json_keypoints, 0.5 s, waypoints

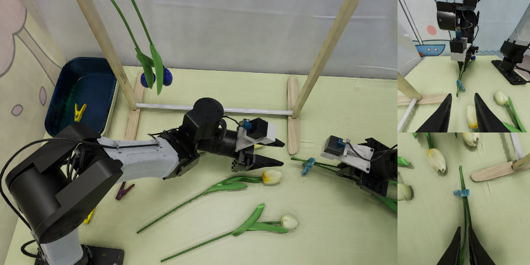R 248 -268 61, 11 39 -91, 96 -28 0, 15. L 258 -115 115, -7 -98 -19, -100 7 1, 41. Camera 60 -2 715, 36 9 -93, 10 -99 -6
{"right": {"points": [234.6, -314.6, 170.4, 231.6, -262.6, 61.0, 265.1, -272.5, 60.9]}, "left": {"points": [267.0, 2.9, 137.1, 227.9, -112.5, 115.3, 288.5, -116.9, 114.4]}}

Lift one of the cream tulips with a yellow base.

{"right": {"points": [246.3, -309.6, 222.5, 240.6, -257.2, 113.2, 275.6, -266.5, 112.9]}, "left": {"points": [227.5, 67.5, 150.1, 209.5, -48.7, 111.1, 269.3, -38.1, 100.8]}}
